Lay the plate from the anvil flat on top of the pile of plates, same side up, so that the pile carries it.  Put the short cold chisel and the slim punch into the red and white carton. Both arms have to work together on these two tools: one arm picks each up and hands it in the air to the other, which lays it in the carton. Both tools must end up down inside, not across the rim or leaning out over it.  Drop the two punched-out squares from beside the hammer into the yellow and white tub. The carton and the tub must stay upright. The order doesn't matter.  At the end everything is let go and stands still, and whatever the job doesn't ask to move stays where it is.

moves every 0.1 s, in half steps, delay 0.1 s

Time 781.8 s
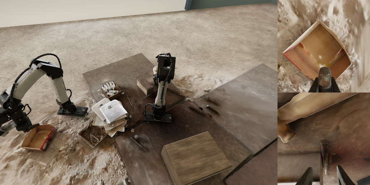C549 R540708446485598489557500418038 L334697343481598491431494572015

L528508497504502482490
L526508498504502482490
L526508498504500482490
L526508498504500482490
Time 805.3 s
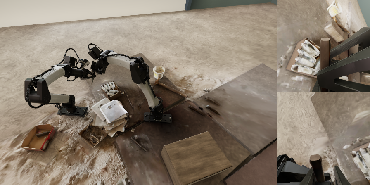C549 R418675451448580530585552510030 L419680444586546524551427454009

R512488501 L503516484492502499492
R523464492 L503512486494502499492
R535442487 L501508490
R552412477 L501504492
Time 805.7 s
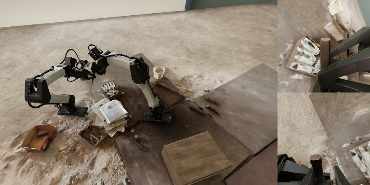C549 R419676450448581528585551510030 L419682443586546523551426456009

R564388470 L499502494
R564380470504502504540 L499502494
R558378475504502504540 L499502494
R541396484506502503540 L500502496
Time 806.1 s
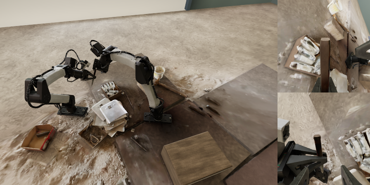C549 R426665445449582527586551509059 L420682443586546522551426457009

R533414489506502503525
R526440494504502504515
R518454500504502504500
R510454503507502505500
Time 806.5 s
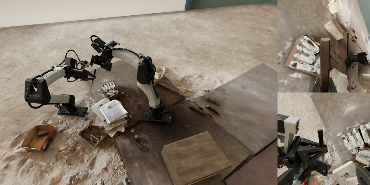C549 R430658442450583526586549509094 L420682442586546522551425457009

R507452505509502509500
R503452508509502509500
R503454508509502509500
R503456508509502509500
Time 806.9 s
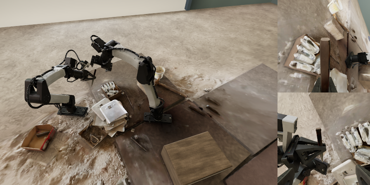C549 R431657442450583526587549509094 L419682442586546522551425457009

R505468508507500507500
R505484506
R503494508
R499500506
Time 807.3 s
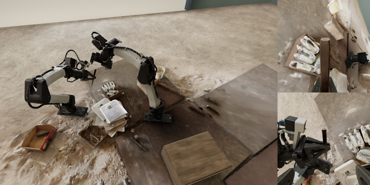C549 R431652442447580528585552510094 L419682442586546522551425457009

R496502504
R496502504
R496502504
R496502504
R496502502
R496502502
R496502502
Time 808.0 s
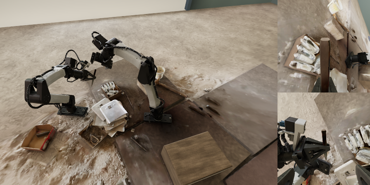C549 R432652443447580529585552510094 L419682442586546522551425457009

R496502502
R496502502
R496502502
hold
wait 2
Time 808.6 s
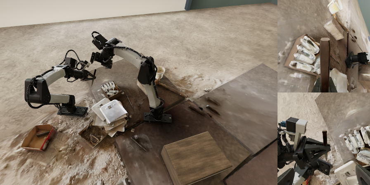C549 R431652443447580529584553511094 L419682442586546522551425457009

hold
R500504500 L498500502
L491500509500496502492
L482502520498490504492
L469504529499482506492
L452506545499474510492
L435508556499466512492
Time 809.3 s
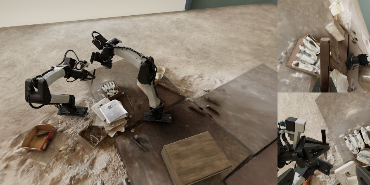C549 R431652443447579529584553511094 L417682444585546525553425460009

L419510564497460516492
L404510569498454520492
L388506569498452522492
L372506566498448524492
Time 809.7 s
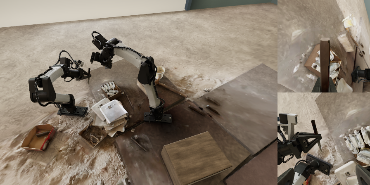C549 R431652443447579529584553511094 L406685452576551541563426476009

L357510557494444527492
L343512545490442527492
L332514530486438527492
L320514513484436528492
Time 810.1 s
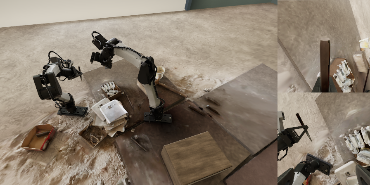C549 R431652443447579529584553511094 L384687460555559559573432501009

L312516491480434526492
L308518467476434524492
L308518445474432522492
L312520421470432521492
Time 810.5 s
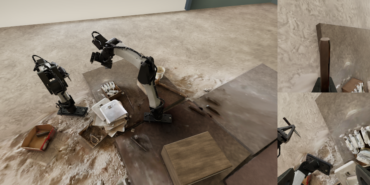C549 R431652443447579529584553511094 L356690458525568569571439535009

L322518396468432519492
L332518373463432515492
L348518351463432509492
L366520334460434506492
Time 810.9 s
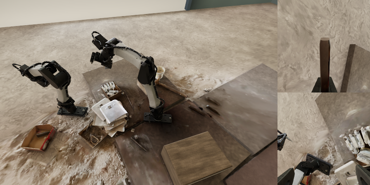C549 R431652443447579529584553511094 L329693442494578563553449568009

L389520319460434500492
L412520307459436496492
L435518299461438492492
L461516297463440487492
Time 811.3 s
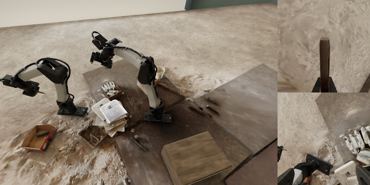C549 R431652443447579529584553511094 L311696415474586544520461590009

L485514296464442483492
L508514302466444481492
L529514309468448477492
L546512321472450475492
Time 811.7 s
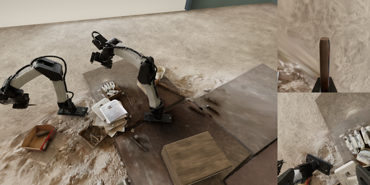C549 R431652443447579529584553511094 L308698385467592522485472595009

L559510332475454472492
L570510347477456472492
L578508362481460472492
L583508380483464471492
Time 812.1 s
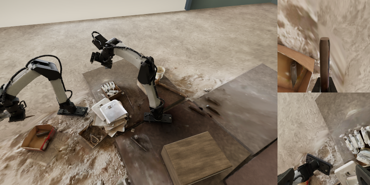C549 R431652443447579529584553511094 L316700360472596505456482588009

L583506394487468471492
L580504408489472473492
L575502423492478475492
L567502438492482477492
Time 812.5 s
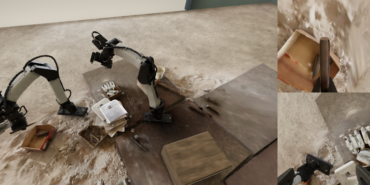C549 R431652443447580529584553511094 L326700346479598497439489578009

L556502453494488478492
L543502466494492480492
L530500475496496482492
L524500482497500484492
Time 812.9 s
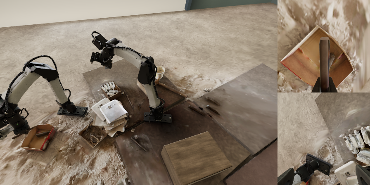C549 R431652443447580529584553511094 L332701341483598494433493574009

L520498482497500486492
L521498484497500486492
L521498484497500486492
L521500484497500486492
L517500486499500488492
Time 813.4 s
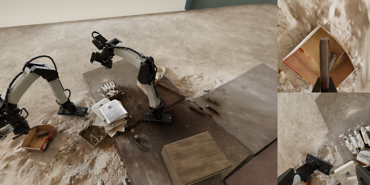C549 R431652443447580529584553511094 L333701340485599493433495574009

L513502491499500492492
L508500495
hold
hold
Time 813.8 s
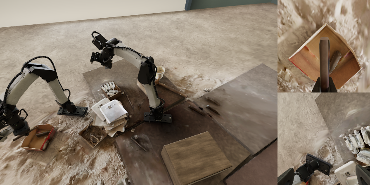C549 R431652443447580529584553511094 L334701338489599493433498574009

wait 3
L500512500
L502524500
L504554502
L508584503
L506576503
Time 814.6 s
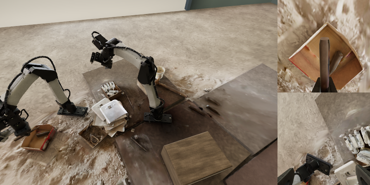C549 R431652443447580529584553511094 L336704339490599494433498574009

L500576496
L493578491493500507492
L493570493494500505492
L495576494496500504492
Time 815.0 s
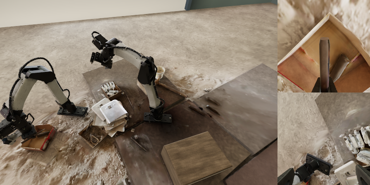C549 R431652443447580529584553511094 L337715340492600496432498574009

L491574489493500507492
L493574493493500507492
L495568494494500505492
L493548493494502505492
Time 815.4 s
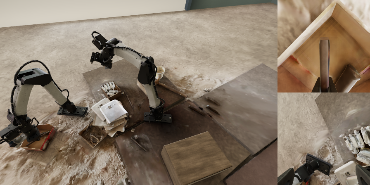C549 R431652443447580529584553511094 L338726340492600496432498574009

L493532493492502505492
L494522497494500505492
L498516502
L499516506
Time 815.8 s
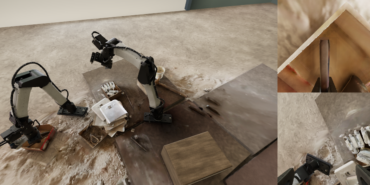C549 R431652443447580529584553511094 L336729338491599494433498574009

L501514508
L501514510500500502516
L503514510500500502516
L503516510500500502513
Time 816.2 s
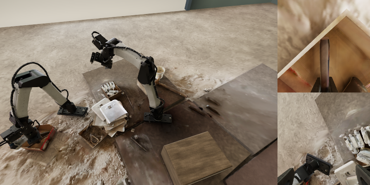C549 R431652443447580529584553511094 L336730338490599493433499574017

L503512510
L501508506
L498504502
L498486502
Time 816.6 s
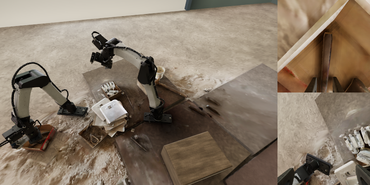C549 R431652443447580529584553511094 L337731339490599492433499574023

L500470504
L500430504
L498388502
L496352496498500502540
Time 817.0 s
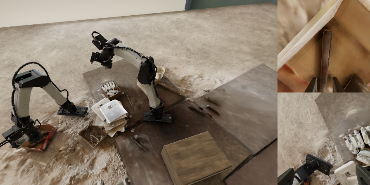C549 R431652443447580529584553511094 L337728339490599493433498574023

L498340502500500500540
L510372517506500497540
L517406529509500493532
L519446532511500493521
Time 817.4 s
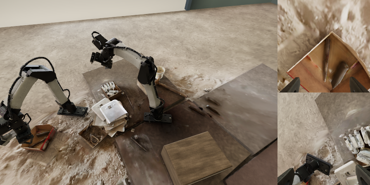C549 R431652443447580529584553511094 L334708335487598488433500574080

L517464527510500495506
L510472517
L505472512
L501470506
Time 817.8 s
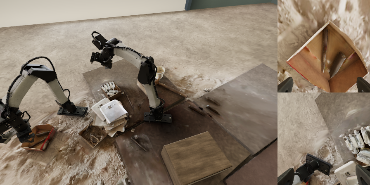C549 R431652443447580529584553511094 L336706338490599493433498574093

L500470504
L500474502
L500482504
L500492504
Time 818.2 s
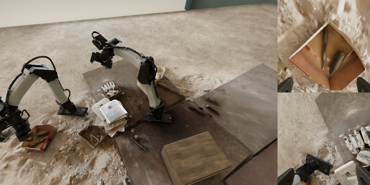C549 R431652443447580529584553511094 L336702338490599492433499574093

hold
hold
hold
hold
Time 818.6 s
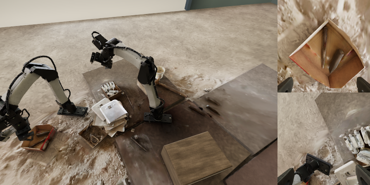C549 R431652443447580529584553511094 L337702339490599493433499574093

hold
hold
hold
hold
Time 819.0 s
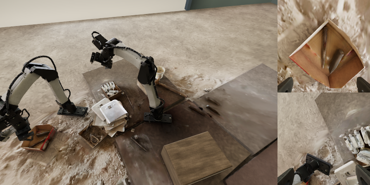C549 R431652443447580529584553511094 L337702339490599493433498574093

hold
hold
hold
hold
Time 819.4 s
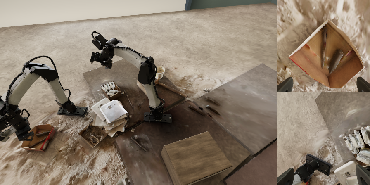C549 R431652443447580529584553511094 L336702339490599493433498574093

hold
hold
hold
hold
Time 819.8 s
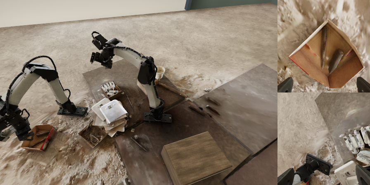C549 R431652443447580529584553511094 L336702339490599493433498574093

done
